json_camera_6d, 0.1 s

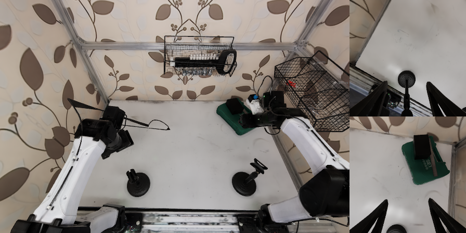R 363 22 752, -9 10 99, 99 -13 10, 79. L -239 130 643, -15 39 91, 85 -42 31, 78. Camera 802, 0 -63 -77
{"right": {"position": [0.363, 0.022, 0.752], "rotation": [-0.141, -0.986, 0.086, 0.986, -0.132, 0.101], "gripper": 0.079}, "left": {"position": [-0.239, 0.130, 0.643], "rotation": [-0.500, -0.824, 0.267, 0.853, -0.416, 0.315], "gripper": 0.078}}

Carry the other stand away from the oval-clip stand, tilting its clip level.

{"right": {"position": [0.363, 0.022, 0.752], "rotation": [-0.141, -0.986, 0.086, 0.986, -0.132, 0.101], "gripper": 0.079}, "left": {"position": [-0.241, 0.129, 0.646], "rotation": [-0.506, -0.827, 0.246, 0.844, -0.416, 0.339], "gripper": 0.078}}
